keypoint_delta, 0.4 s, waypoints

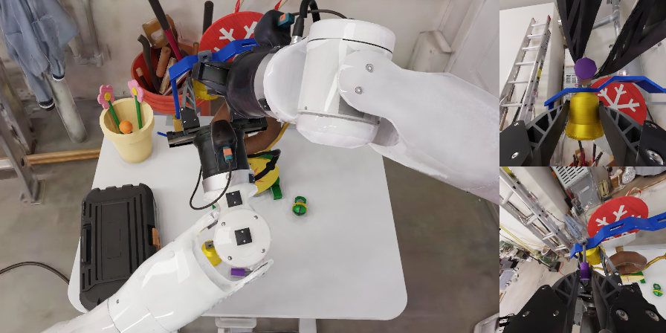R -33 470 451, -50 64 59, 85 48 20, 13. L -49 514 509, -21 -37 91, 97 -1 22, 45. Camera 868, 3 83 56, 100 -3 0

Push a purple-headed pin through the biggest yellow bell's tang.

R498501506511506504489494499 L500500500455500490543500511
